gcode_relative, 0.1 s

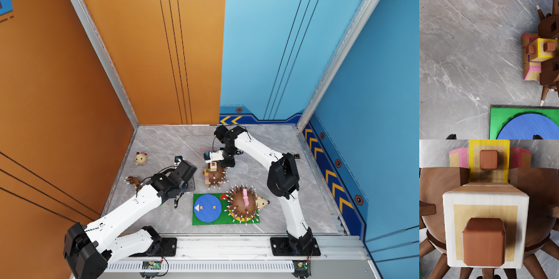R 350 -12 110, -3 18 -98, 100 7 -2, 7. L 231 167 163, 53 -9 -84, 6 -99 14, 56. Camera -124 56 884, 65 0 -76, 0 -100 -1

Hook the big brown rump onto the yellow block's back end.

T1 G91 G1 X-0.1 Y-0.2 Z-3.5 A0.0 B0.0 C0.0 S0.0
T2 G91 G1 X0.0 Y0.0 Z0.0 A0.0 B0.0 C0.0 S55.7
